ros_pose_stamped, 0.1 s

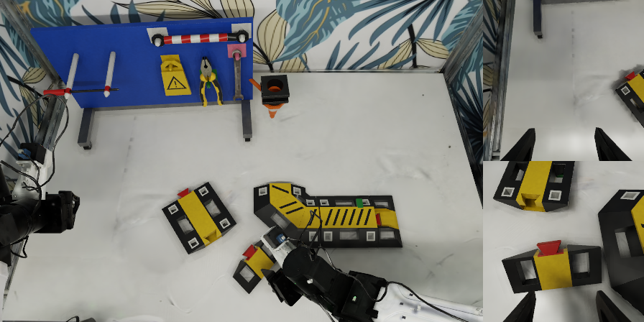R 175 -57 60, 46 49 -74, 67 -74 -6, 59. L 252 357 218, 57 -1 -82, -1 -100 0, 58. Camera -10 -2 861, 48 2 -88, 1 -100 -2
right_pose: {position: {x: 0.1749, y: -0.0570, z: 0.0598}, orientation: {x: -0.873, y: -0.327, z: -0.325, w: 0.159}}
right_gripper: {position: 0.0588}
left_pose: {position: {x: 0.2521, y: 0.3566, z: 0.2176}, orientation: {x: 0.954, y: -0.004, z: 0.299, w: 0.003}}
left_gripper: {position: 0.0579}

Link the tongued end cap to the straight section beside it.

right_pose: {position: {x: 0.1632, y: -0.0433, z: 0.0561}, orientation: {x: -0.840, y: -0.385, z: -0.347, w: 0.161}}
right_gripper: {position: 0.0634}
left_pose: {position: {x: 0.2521, y: 0.3565, z: 0.2176}, orientation: {x: 0.954, y: -0.004, z: 0.300, w: 0.004}}
left_gripper: {position: 0.0584}
